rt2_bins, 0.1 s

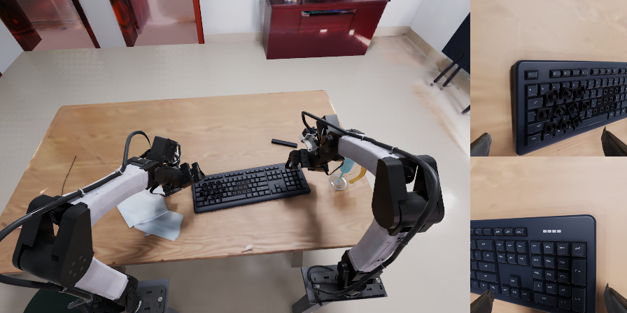R 370 -245 81, 31 34 -89, 8 -94 -33, 92. L 330 137 94, 35 -40 -85, 11 -88 46, 92. Camera -122 11 798, 61 -4 -79, -7 -100 -1

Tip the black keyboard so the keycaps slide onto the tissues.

0 128 128 126 129 128 128 0 128 128 126 127 128 128 0
